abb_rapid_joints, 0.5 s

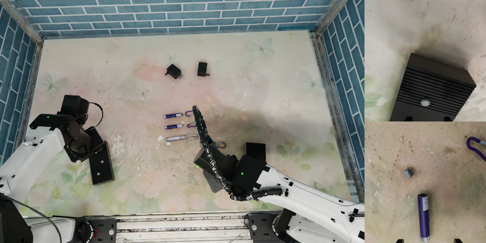R joints 55 77 46 -47 8 27, 163 -111 70, 22 10 -97, 45 -89 1, 40. L joints -6 87 54 -56 0 -40, 245 279 59, 1 0 -100, 56 -83 1, 25. Camera 52 -13 828, 35 0 -94, -3 -100 -2
T_ROB_R: MoveAbsJ [54.9,76.5,46.1,-47.0,7.8,26.9], vmax, fine, tool0;
T_ROB_R: g_MoveTo 39.6;
T_ROB_L: MoveAbsJ [-5.6,86.6,53.8,-56.4,-0.1,-40.0], vmax, fine, tool0;
T_ROB_L: g_MoveTo 25.1;

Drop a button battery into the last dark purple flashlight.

T_ROB_R: MoveAbsJ [55.3,79.0,42.5,-40.9,7.7,26.7], vmax, fine, tool0;
T_ROB_R: g_MoveTo 40.5;
T_ROB_L: MoveAbsJ [-5.7,87.8,49.5,-51.3,-0.1,-39.9], vmax, fine, tool0;
T_ROB_L: g_MoveTo 23.9;
